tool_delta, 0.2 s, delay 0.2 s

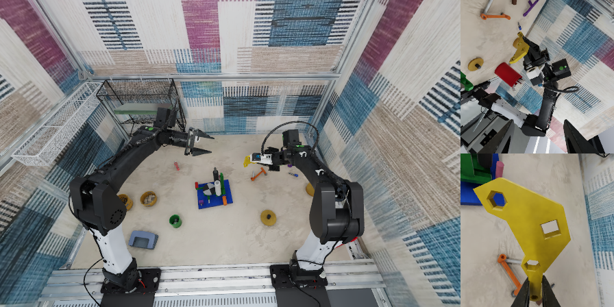R 127 650 471, -63 69 36, 1 -46 89, 11. L -83 506 448, 96 29 0, 23 -77 59, 52. Camera 794, -1 78 62, 100 1 0

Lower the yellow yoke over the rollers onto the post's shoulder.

R563545495475530495489 L526522527488491518501
